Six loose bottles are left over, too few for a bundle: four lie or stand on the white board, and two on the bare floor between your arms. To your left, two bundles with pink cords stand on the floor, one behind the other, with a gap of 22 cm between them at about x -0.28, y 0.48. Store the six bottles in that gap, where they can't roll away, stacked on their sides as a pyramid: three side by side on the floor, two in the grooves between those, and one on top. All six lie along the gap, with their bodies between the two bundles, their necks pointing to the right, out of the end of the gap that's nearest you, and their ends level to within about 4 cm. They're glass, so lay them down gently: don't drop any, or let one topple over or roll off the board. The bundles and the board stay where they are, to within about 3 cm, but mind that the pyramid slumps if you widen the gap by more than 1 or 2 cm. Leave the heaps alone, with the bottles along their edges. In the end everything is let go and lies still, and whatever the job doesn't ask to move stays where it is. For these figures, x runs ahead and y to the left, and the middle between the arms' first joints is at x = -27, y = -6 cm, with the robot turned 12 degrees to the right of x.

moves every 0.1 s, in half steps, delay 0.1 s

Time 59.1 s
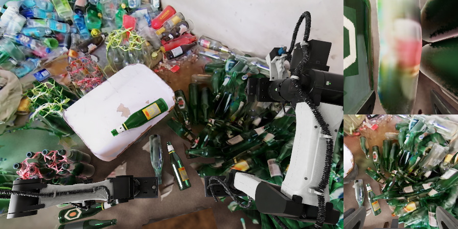C569 R573635323500589546600500501094 L396756247463593500481492598074

L613462522516556453500
L631448516523560449500
L653438518527566445500
L651412519528568453500
L643394527532570460500
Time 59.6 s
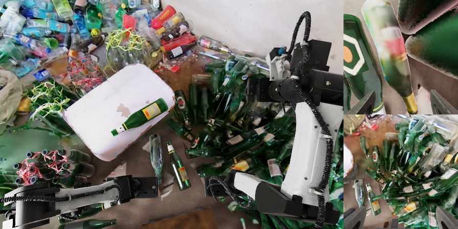C569 R573635323500589546600500501094 L399742245470594514508488599074

L622374538525572471500
L604366545519574479500
L601372571513582481500
L602384591509586478500
L613404614505590474500
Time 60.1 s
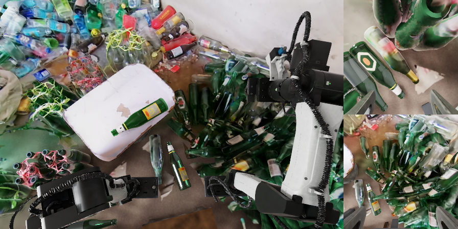C569 R573635323500589546600500501094 L402711247471593524553494584074

L616416626501594472500
L620428626499594472500
L618436620495594474500
L626446616491596474500
L631454609487596473500
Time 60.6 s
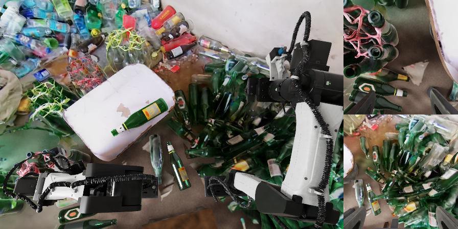C569 R573635323500589546600500501094 L411693275487593535594501534074

L639460599483594475500
L640464587479592479500
L642466577475592485500
L641470567473590489500
L637478555470584491500
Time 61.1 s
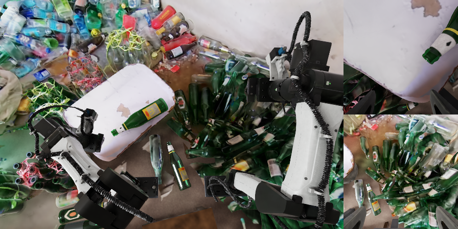C569 R573635323500589546600500501094 L432682305509593535593505465074

L630486542468578494500
L617490526470568499500
L605492513470560501500
L584498496472546503500
L571504487472538503500
